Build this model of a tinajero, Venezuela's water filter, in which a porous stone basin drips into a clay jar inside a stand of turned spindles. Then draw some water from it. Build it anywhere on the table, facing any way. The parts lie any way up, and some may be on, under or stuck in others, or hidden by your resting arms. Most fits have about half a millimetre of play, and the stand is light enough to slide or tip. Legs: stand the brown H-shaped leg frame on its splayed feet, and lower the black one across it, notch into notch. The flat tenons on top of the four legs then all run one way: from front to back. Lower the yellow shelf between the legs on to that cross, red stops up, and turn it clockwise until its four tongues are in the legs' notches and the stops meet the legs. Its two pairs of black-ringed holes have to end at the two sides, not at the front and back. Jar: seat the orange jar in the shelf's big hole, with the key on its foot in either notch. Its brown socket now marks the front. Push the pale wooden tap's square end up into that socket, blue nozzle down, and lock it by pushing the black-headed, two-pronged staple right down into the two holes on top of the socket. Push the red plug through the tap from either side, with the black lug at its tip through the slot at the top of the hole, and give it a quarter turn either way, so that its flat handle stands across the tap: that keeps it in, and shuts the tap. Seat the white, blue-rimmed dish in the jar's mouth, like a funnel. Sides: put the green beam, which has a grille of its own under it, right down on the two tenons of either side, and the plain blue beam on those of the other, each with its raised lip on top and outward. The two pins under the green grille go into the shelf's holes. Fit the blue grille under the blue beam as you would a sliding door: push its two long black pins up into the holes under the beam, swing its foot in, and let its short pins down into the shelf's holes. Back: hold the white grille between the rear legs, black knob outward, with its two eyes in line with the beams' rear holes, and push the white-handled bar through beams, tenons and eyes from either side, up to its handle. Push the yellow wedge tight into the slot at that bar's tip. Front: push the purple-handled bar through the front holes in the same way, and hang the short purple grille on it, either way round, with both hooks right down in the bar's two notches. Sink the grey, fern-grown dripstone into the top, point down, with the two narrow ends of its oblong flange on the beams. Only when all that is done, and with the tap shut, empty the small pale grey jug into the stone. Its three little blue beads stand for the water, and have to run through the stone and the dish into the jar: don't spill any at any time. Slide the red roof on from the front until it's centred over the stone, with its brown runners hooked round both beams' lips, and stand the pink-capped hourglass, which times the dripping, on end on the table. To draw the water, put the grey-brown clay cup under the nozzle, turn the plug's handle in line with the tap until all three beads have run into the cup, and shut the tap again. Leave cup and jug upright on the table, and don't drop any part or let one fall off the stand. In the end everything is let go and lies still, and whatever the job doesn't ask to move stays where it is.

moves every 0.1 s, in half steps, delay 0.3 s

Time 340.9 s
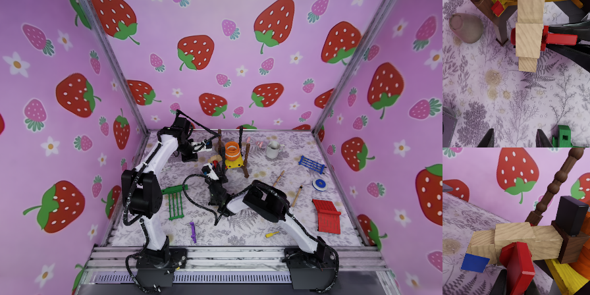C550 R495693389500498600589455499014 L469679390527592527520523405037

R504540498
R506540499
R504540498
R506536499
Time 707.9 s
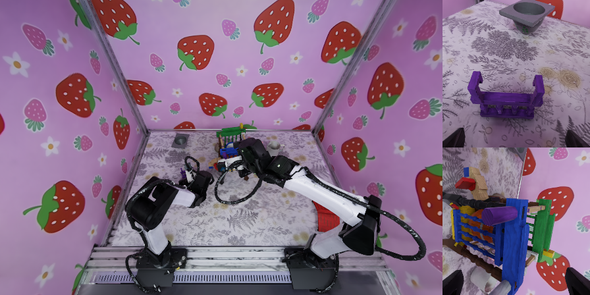C550 R518648372467557575482418554094 L459707381463546581590495544090

L486518485492500507500
L491512488494500505500
L495506494
hold
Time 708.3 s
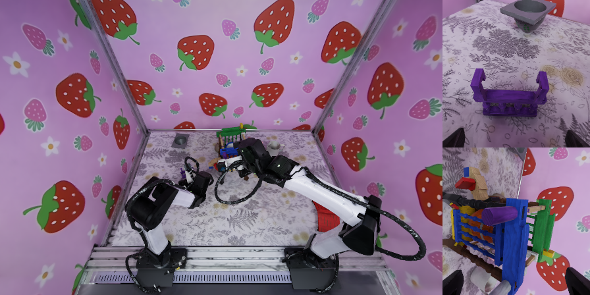C550 R518648372467557575482418554094 L458709380463547580590498544090

hold
L496504505
L493506512
L491508518
L494504525498500499500
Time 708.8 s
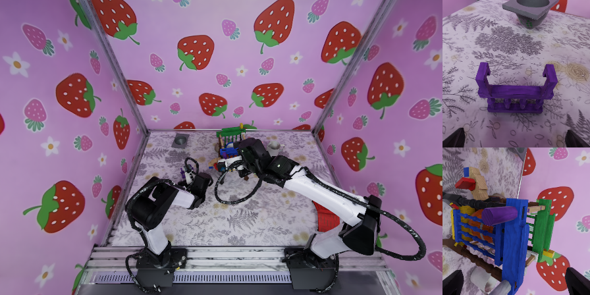C550 R518648372467557575482418554094 L457710379462548579590499543090

L500498530
L504492535504502495500
L504494535504504495500
L502496534505504494500
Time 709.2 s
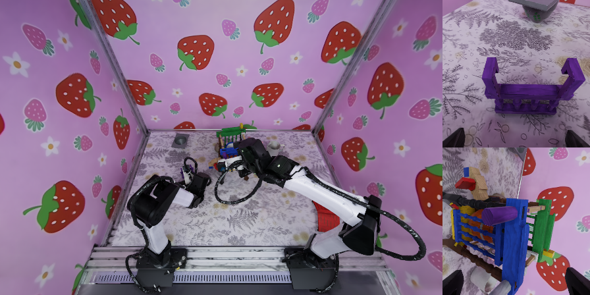C550 R518648372467557575482418554094 L454713380460550577589503545090

L506494529506502495500
L509492529506502495500
L510490530509502494500
L509490532509502494500
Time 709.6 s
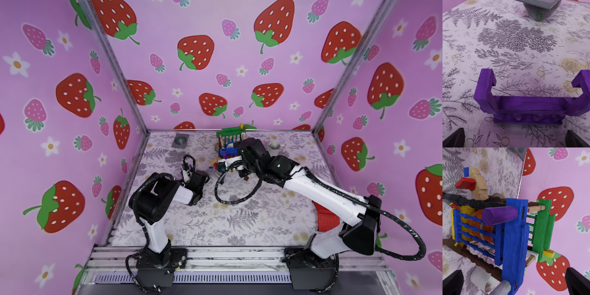C550 R518648372467557575482418554094 L452715383460552576589504545090

L506492532509502494500
L506492532509502494500
L506490532509502494500
L510486527509502494500
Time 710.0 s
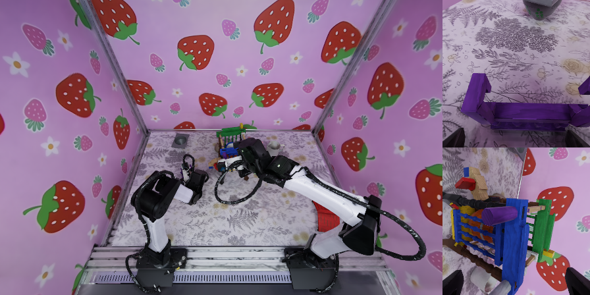C550 R518648372467557575482418554094 L452716384460552576589504545090

L512484524509502494500
L512482521508502496500
L510484520508502496500
L511484518508502496500
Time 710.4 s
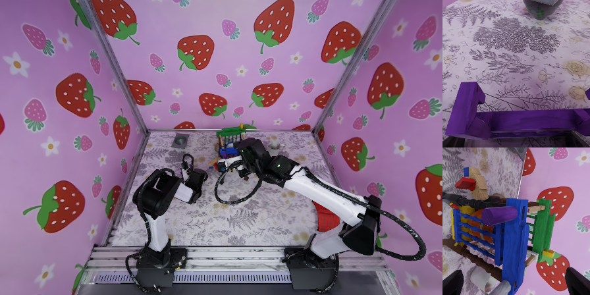C550 R518648372467557575482418554094 L451717386460552576590503544090

L511486518508502496500
L508488516506500495500
L506492509
L502496504
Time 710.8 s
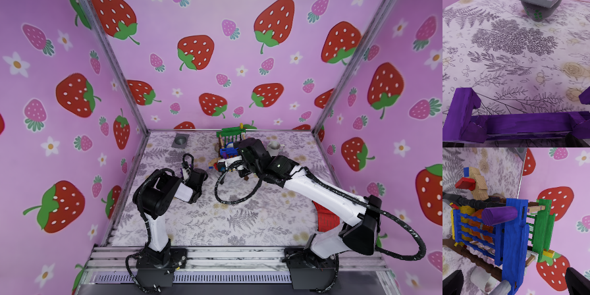C550 R518648372467557575482418554094 L452716387461551577590502544090

hold
L500500500501500498460
L500500500500500500460
L500500500500500500460
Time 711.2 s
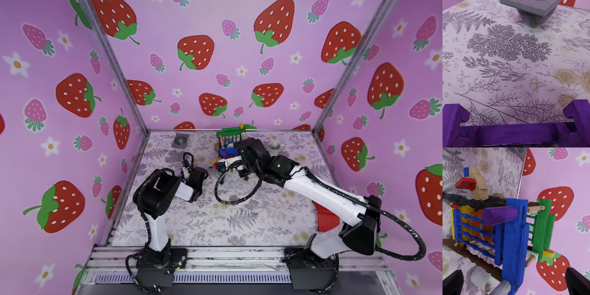C550 R518648372467557575482418554094 L453715388462550578590501544090

L498500499500500500460
L498500499500500500460
L498500499500500500460
hold
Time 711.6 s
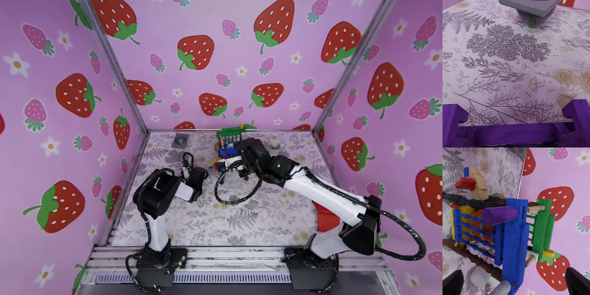C550 R518648372467557575482418554094 L453715388462550578590500543065

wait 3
L498484499
L500470500
L497448500
L496428505
L490408520500504497490
L486400529497508498490
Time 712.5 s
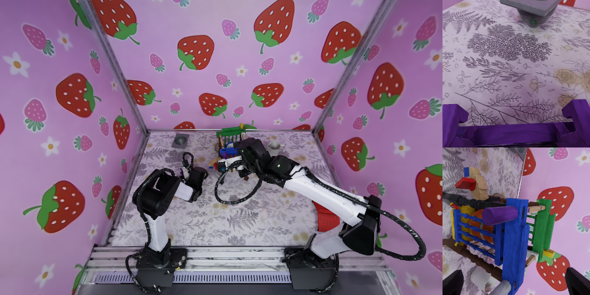C550 R518648372467557575482418554094 L453713388462550578590501543065

L490388534488520499490
L500382534482530501490
L515388526476542502490
L524400515472550504490
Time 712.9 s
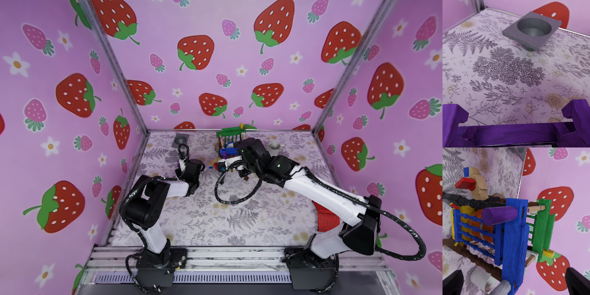C550 R518648372467557575482418554094 L450697393465549580590496543065

L530424497468556506490
L534438488467558508490
L538446478470560507490
L542446476472560507490
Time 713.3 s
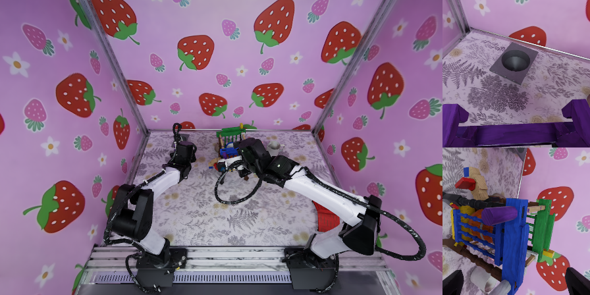C550 R518648372467557575482418554094 L451678400480554581597497526065

L544448470476560505490
L545448469479560505490
L545456466482560504490
L546460464485560504490
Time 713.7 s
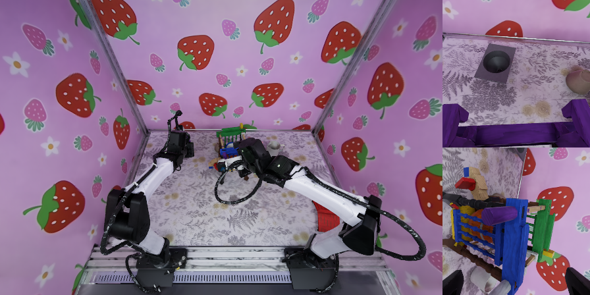C550 R518648372467557575482418554094 L455670400499564577600502501065

L546466464488560503490
L548470466488562503490
L549476467489562502490
L551482468488562499490
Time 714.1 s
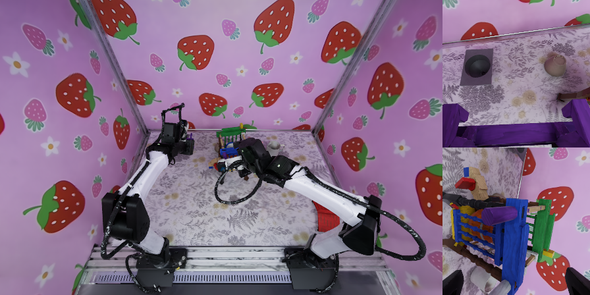C550 R518648372467557575482418554094 L460663398517569571597502475065

L550490465490562497490
L550492465491562496490
L552492466495562494490
L553490469498562493490
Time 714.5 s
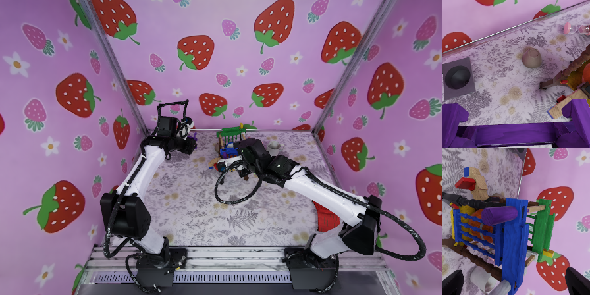C550 R518648372467557575482418554094 L465659395534571561587502450065

L554490470500562490490
L553490472501562488490
L553494475503560485490
L553496475506560482490
